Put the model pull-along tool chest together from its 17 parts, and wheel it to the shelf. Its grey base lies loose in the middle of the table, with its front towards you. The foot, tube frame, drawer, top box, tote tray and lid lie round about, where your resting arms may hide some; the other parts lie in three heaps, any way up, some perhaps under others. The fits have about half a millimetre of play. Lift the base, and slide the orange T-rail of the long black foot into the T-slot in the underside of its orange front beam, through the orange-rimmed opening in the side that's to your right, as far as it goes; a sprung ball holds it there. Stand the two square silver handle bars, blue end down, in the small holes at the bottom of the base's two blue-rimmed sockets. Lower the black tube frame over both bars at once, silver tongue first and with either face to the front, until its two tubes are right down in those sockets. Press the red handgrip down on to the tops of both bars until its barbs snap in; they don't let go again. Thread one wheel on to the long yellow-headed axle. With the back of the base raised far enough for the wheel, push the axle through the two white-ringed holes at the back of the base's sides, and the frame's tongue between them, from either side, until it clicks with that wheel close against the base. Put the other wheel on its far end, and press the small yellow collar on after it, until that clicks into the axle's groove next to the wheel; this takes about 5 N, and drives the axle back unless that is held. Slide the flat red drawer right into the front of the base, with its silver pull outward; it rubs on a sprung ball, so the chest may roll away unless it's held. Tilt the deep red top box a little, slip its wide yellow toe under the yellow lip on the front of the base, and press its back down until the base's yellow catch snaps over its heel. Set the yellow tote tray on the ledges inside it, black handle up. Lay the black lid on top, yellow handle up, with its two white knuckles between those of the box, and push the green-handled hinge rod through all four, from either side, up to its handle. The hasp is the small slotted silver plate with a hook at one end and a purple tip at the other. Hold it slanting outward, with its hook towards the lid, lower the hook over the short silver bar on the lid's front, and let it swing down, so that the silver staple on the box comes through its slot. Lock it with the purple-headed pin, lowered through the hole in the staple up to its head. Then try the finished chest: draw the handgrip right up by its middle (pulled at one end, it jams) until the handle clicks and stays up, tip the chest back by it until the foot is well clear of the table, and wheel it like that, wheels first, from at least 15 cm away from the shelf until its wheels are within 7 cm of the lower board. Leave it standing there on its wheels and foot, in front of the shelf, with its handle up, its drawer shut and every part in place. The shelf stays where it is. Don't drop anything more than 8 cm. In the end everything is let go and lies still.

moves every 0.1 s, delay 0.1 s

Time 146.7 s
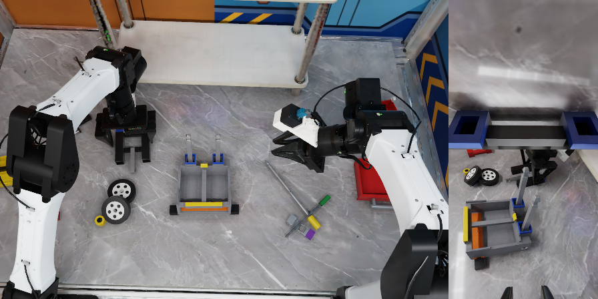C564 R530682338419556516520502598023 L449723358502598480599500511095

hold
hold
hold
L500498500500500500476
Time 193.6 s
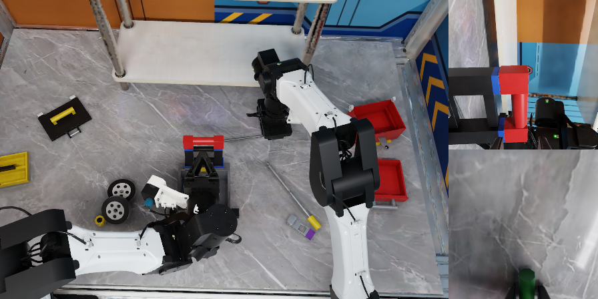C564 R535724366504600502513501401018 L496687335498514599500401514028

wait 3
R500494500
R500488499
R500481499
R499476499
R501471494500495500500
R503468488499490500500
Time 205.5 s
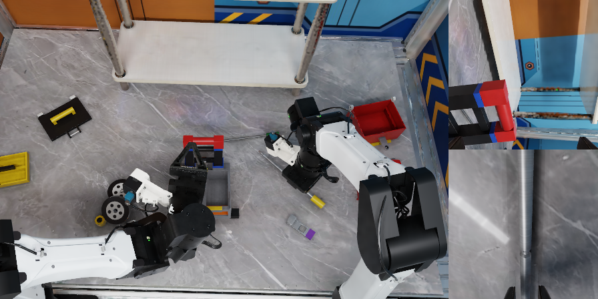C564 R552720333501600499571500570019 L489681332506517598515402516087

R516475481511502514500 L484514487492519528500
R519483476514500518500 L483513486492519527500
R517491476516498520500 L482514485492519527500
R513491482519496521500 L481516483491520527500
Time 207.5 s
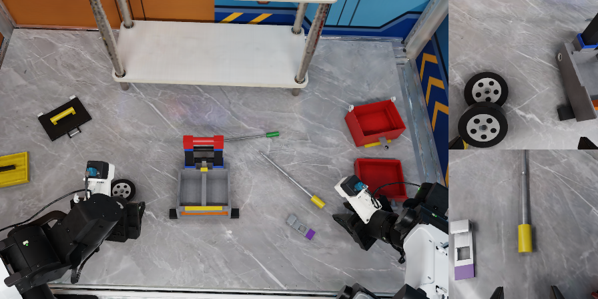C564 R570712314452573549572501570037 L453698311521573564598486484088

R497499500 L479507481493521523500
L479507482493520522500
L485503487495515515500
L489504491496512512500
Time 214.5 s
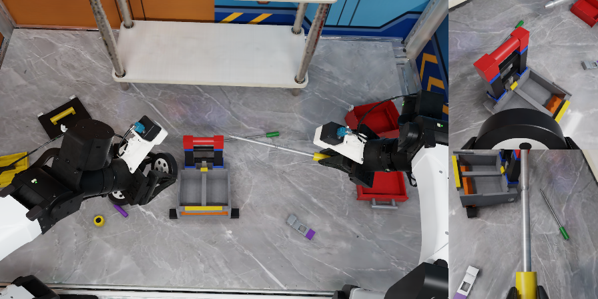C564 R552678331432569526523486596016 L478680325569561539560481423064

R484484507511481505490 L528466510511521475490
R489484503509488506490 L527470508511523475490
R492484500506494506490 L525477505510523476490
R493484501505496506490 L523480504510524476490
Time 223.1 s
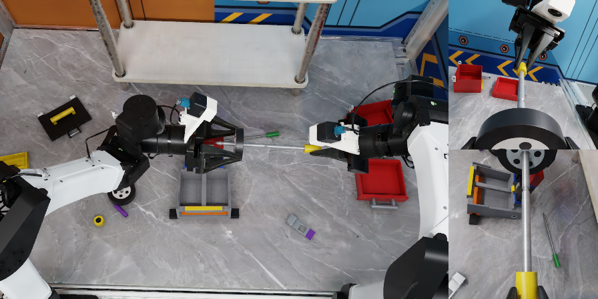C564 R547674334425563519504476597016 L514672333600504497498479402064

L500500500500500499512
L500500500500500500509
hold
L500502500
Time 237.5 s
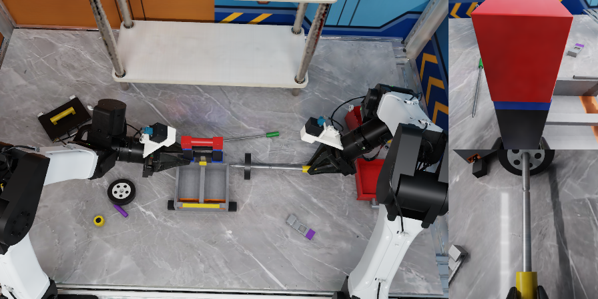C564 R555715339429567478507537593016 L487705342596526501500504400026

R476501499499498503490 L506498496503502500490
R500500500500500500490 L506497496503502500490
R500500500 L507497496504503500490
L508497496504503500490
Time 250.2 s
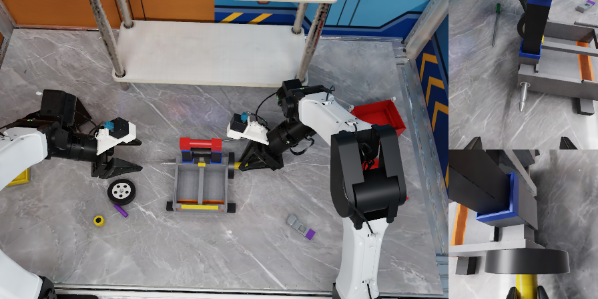C564 R515716341429565474501539592016 L459703340583555510514498401070

R499499502 L490503494480484522505
L489503494481483522500
L488502493481483522500
L488502492481482522500
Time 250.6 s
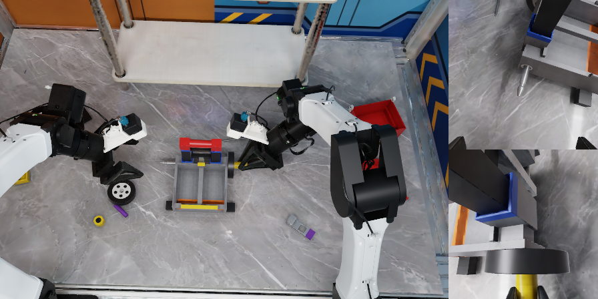C564 R515716341428565474501538592016 L458704339569572511525490404085

L488502492482482523500
L488502490482482523500
L487503489482482523500
L485505489481481523500
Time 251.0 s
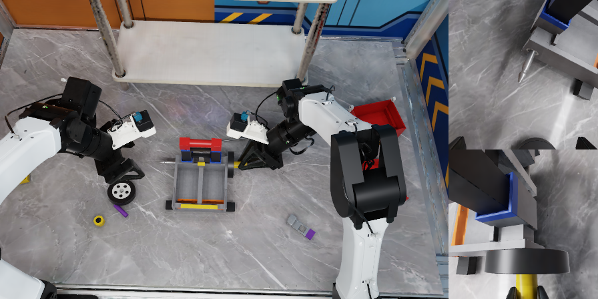C564 R515716341428565474501538593016 L457704338551586509539487409085

L485507489480481524500
L485510487480481524500
L485509486480481525500
L484507485481481525500
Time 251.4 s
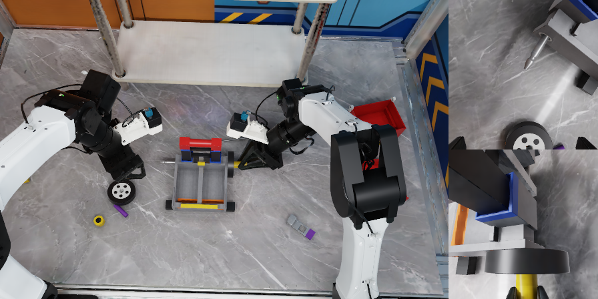C564 R515716342428565474501538593016 L456704337531595504553486416085

L484506485481481525500
L483505484482481526500
L482505483482481526500
L482504482482482526500
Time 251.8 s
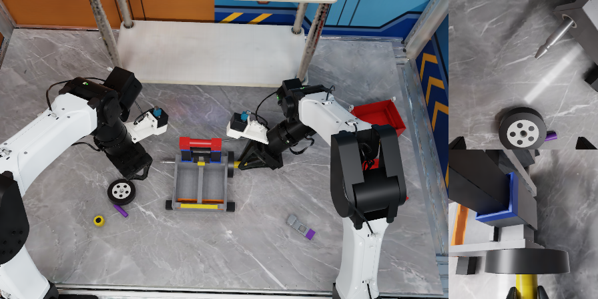C564 R515716342428565474501538593016 L455706336511599494566488425085

L482503482482482527500
L482502481482482527500
L482501480482482528500
L483498481485486522500
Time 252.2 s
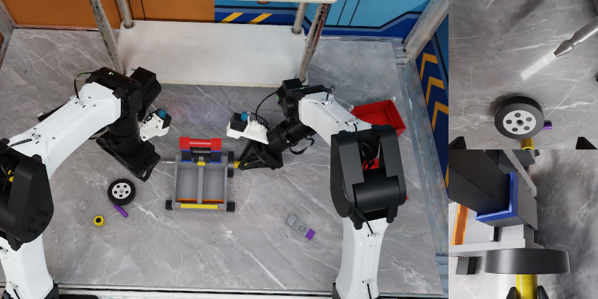C564 R515716342428565475501538593016 L454708334493598483576494436085

L484496483489489516500
L485495484492492511500
L488495487493494509500
L490495489494495508500
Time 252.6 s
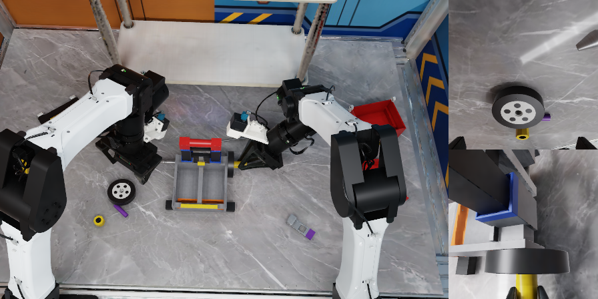C564 R515716342428565475501538593016 L452708332484596476581498441085

L490496490494496507500
L492497491495497506500
L493499492495498505500
L495499495497499503500
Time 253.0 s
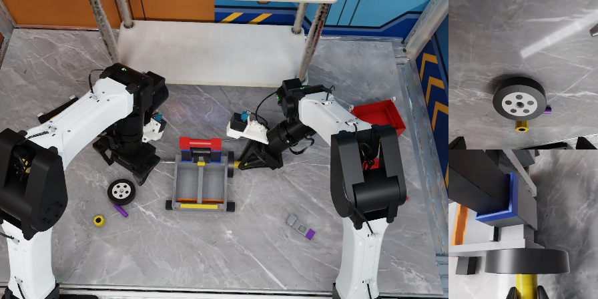C564 R515716342428565475501538593016 L451707331481594473583500444085

L498499498
hold
hold
hold
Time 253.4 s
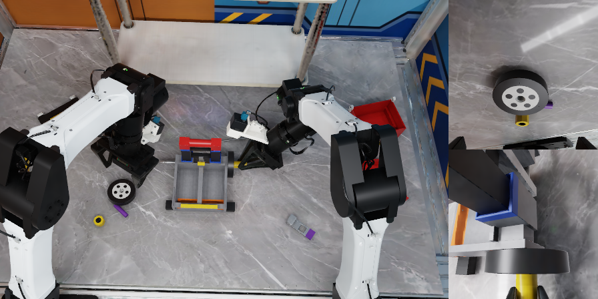C564 R515716342428565475501538593016 L450707330479593470583501445085

hold
L497512498500500498500
L494522495500499497500
L494526494500500496500
L496524496501500495500
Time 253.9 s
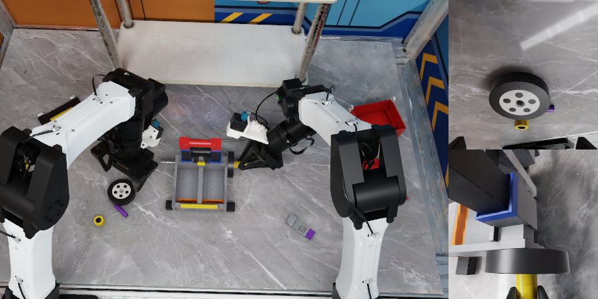C564 R515716342428565475501538593016 L448711327478592468583501445085

L500519502504500494500
L501516502504500495500
L502511501504500495500
L502509501504500495500
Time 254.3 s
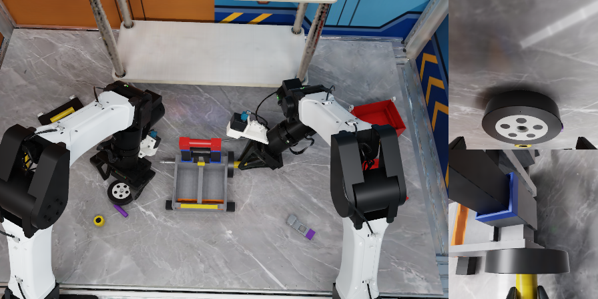C564 R515716342428565475501538593016 L446717326478592467583500445085

L501508500503500495500
L501507500503500496500
L501506500503500496500
L501507500503500496500
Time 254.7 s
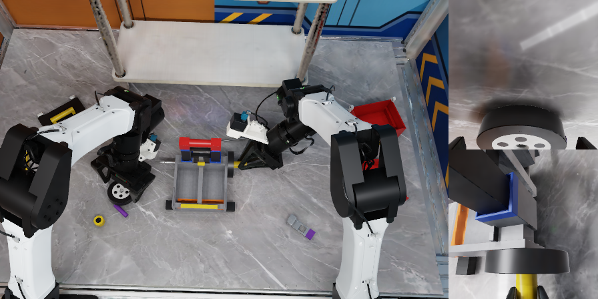C564 R515716342428565475501538593016 L446720325478592467583500445085

L501505500503500496500
L502503501503500496500
L502500501503500496500
L502499501503500496500
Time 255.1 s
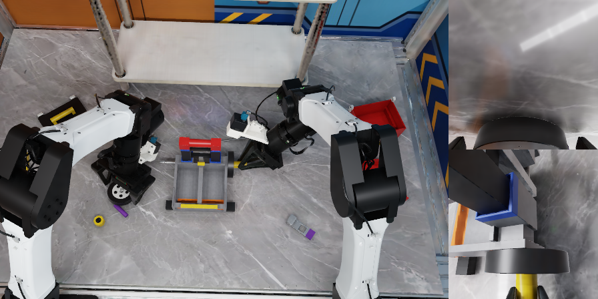C564 R515716342428565475501538593016 L446722325478592468583500445085

L502498500502500496500
L502498501502500496500
L502497501502500496500
L501498501502500497500
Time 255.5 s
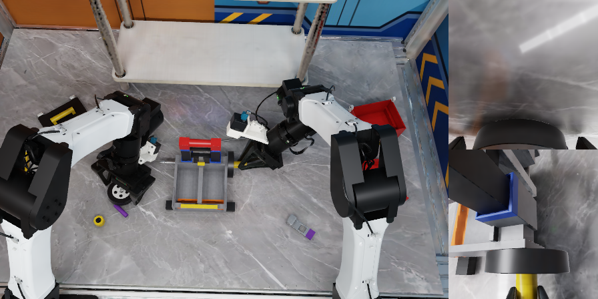C564 R515716342428565475501538593016 L446722325480593469583500445085

L501499500
hold
hold
hold
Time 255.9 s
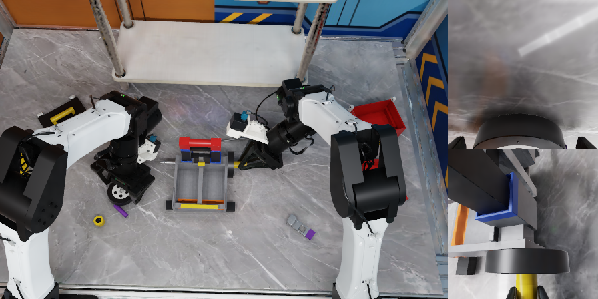C564 R515716342428565475501538593016 L446722325482594470583498445085

hold
L500500500499500501466
L500500500499500501466
L500500500499500501482
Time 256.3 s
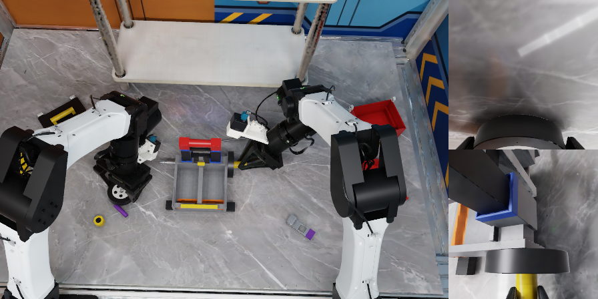C564 R515716342428565475501538593016 L446722325482594470583498445067

L500500500499500501488
L500500500499500501488
L500500500499500501488
L500486500
L500473500500500500490
L502471502503503496490
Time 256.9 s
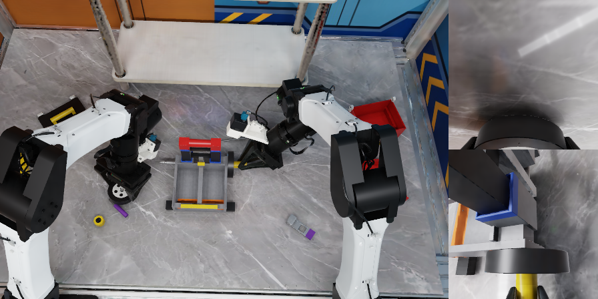C564 R515716342428565475501538593016 L447720326482594470583498445064

L503473502505505491490
L505477503509508485490
L506483504511509481490
L508490505512511479490
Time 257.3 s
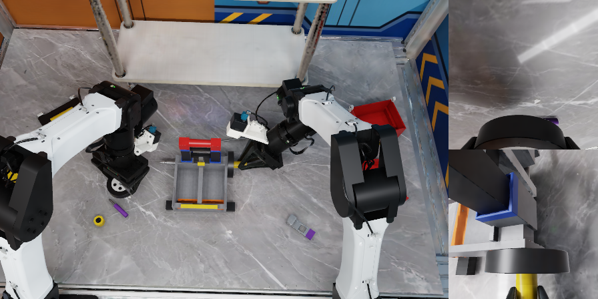C564 R515716342428565475501538593016 L448713327489596476581495441064

L511494509514512477490
L514495514515513476490
L516494516517513475490
L517493517518513475490
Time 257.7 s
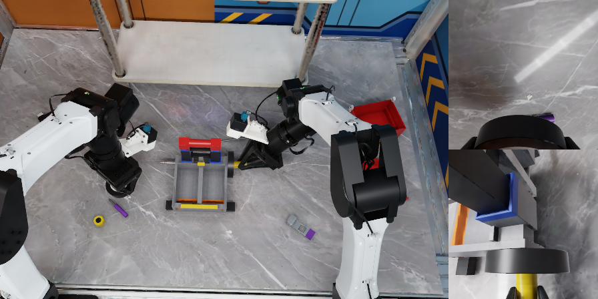C564 R515716342428565475501538593016 L448711327506599485573485433064

L518493517518514474490
L519493518518514474490
L520493519519514474490
L520493518519514473490
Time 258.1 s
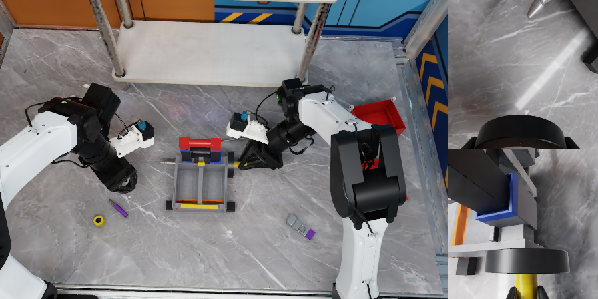C564 R515716342428565475501538593016 L450710329526596495562479424064

L520492518520514473490
L520492519520514473490
L521491519521515473490
L521491518522515472490
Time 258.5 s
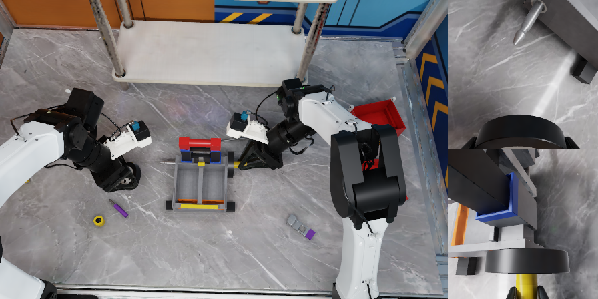C564 R515716342428565475501538593016 L453711332546589502549476416064

L520491518522515472490
L520492517522514472490
L520492517522515472490
L519496515521515472490
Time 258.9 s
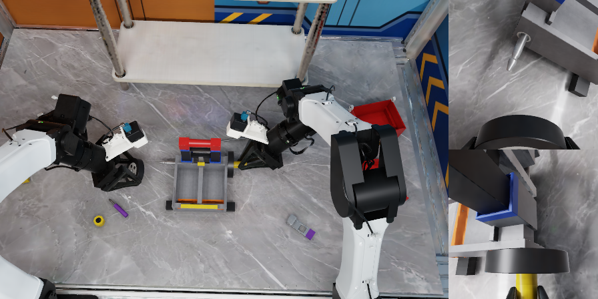C564 R515716342428565475501538593016 L456712335566575507534479408064

L518498514520515472490
L517498512520514472490
L517497512521514472490
L516495510521514473490
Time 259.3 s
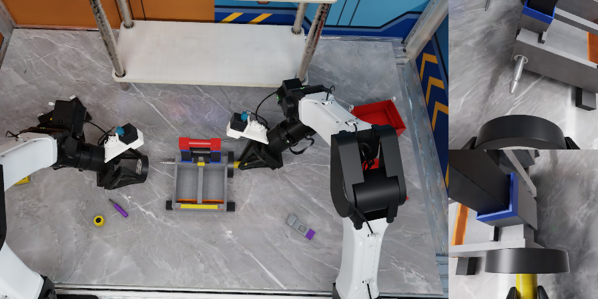C564 R515716342428565475501538593016 L460714338582557507519484403064

L514494509520513474490
L511492507518511477490
L510492507517510478490
L509491507517510478490
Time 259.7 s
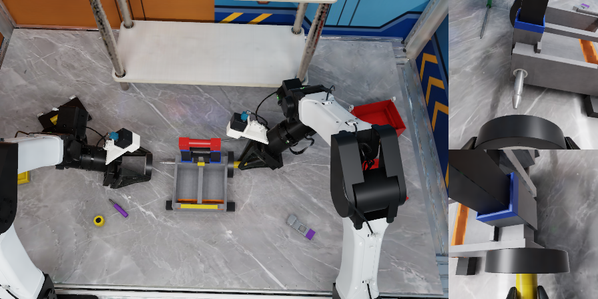C564 R515716342428565475501538593016 L463716340592540504508493401064

L509491508517509479490
L506491507514507484490
L504491505511504489490
L502491504508503493490
